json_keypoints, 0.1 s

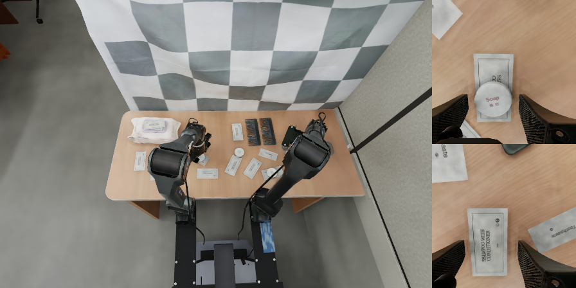R 244 -342 23, 0 0 -100, 89 -45 0, 61. L 237 101 27, 1 -1 -100, 83 -55 1, 60. Camera -174 29 940, 46 0 -89, -1 -100 0
{"right": {"points": [243.6, -342.2, 143.0, 208.0, -324.3, 22.8, 280.2, -360.6, 23.2]}, "left": {"points": [236.0, 101.7, 146.9, 270.0, 78.4, 27.3, 203.5, 122.8, 26.5]}}

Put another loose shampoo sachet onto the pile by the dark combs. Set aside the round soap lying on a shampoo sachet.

{"right": {"points": [241.7, -341.6, 133.1, 203.8, -322.8, 13.6, 276.8, -358.8, 12.5]}, "left": {"points": [236.3, 101.2, 139.7, 269.1, 78.0, 19.6, 201.8, 123.0, 19.8]}}
